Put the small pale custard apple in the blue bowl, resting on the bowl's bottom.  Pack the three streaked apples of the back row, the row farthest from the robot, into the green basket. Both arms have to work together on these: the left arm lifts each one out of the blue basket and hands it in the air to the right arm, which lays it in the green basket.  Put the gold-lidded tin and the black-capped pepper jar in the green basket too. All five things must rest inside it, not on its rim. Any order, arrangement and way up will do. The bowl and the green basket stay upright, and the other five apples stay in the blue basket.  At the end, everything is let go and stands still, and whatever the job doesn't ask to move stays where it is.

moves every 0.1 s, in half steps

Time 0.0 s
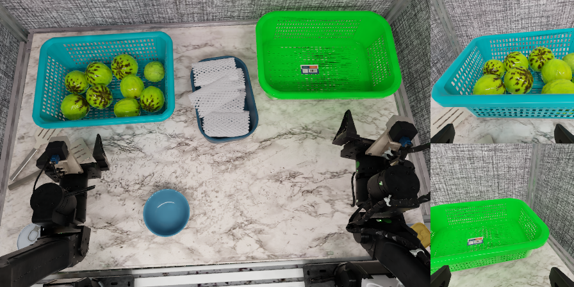C574 R593643307519511597598504480093 L423659300484519597598511514093

R511504477496502502483
R520508453492504504483
R529512431482508505491
R534522426474510509500
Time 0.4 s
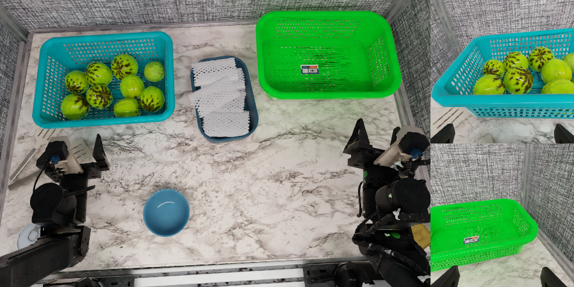C574 R596640300523511597597505477077 L423659300484519597598511514093

R536542424461510512500
R536564422451510514500
R534570424447510515500
R530562423449508515500
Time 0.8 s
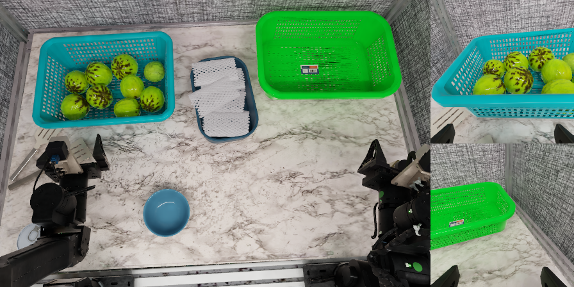C574 R604644288530526592594505467077 L423659300484519597598511514093

R528558423453508516500
R524558425455506516500
R509546448465500512500
R504538456469498512500
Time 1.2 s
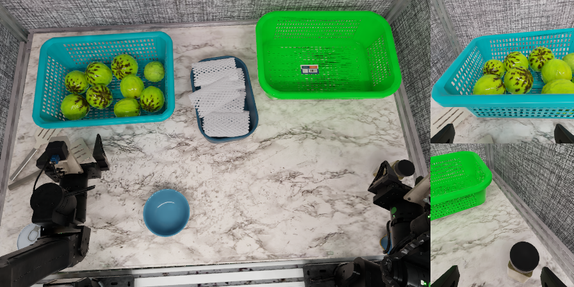C574 R610652278535545582591505459077 L423659300484519597598511514093

R502526464473498511500
R508518466478500507500
R507512472480500507500
R503512476480500505500
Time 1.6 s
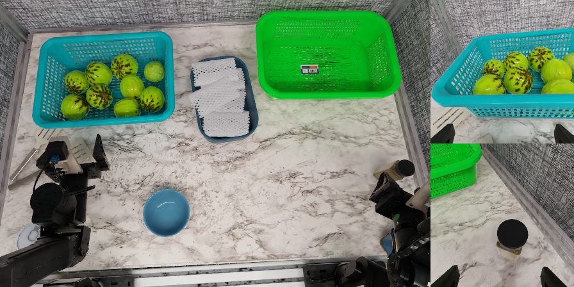C574 R613658272535556575589504455077 L423659300484519597598511514093

R503506482482500505500
R503502486486500503500
R502496490492500502500
R502496490490502503500
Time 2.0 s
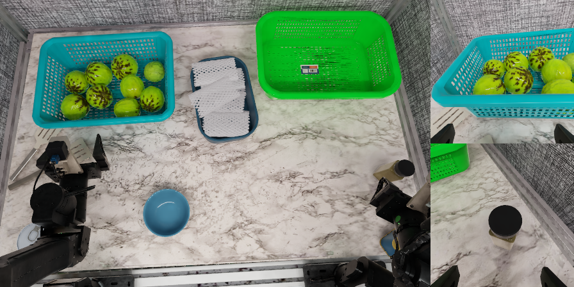C574 R613661270534563569589503454077 L423659300484519597598511514093

R504494492488504503500
R506494490484506505500
R506492492486506503500
R506490492492504500500
